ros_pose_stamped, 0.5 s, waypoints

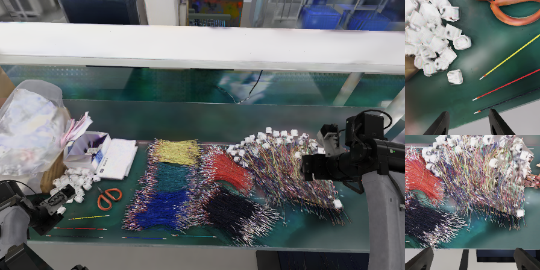R 276 -355 303, 46 -1 -89, -1 -100 1, 92. L 208 485 95, 39 14 -91, -52 -78 -34, 47. Camera -70 -17 820, 68 0 -74, 2 -100 2
right_pose: {position: {x: 0.2759, y: -0.3546, z: 0.3028}, orientation: {x: 0.971, y: -0.006, z: 0.238, w: 0.005}}
right_gripper: {position: 0.0920}
left_pose: {position: {x: 0.2078, y: 0.4847, z: 0.0945}, orientation: {x: -0.929, y: 0.303, z: -0.170, w: 0.130}}
left_gripper: {position: 0.0473}

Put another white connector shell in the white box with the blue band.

right_pose: {position: {x: 0.2758, y: -0.3545, z: 0.3029}, orientation: {x: 0.971, y: -0.006, z: 0.238, w: 0.005}}
left_pose: {position: {x: 0.2150, y: 0.5141, z: 0.0755}, orientation: {x: -0.923, y: 0.258, z: -0.265, w: 0.109}}
left_gripper: {position: 0.0476}
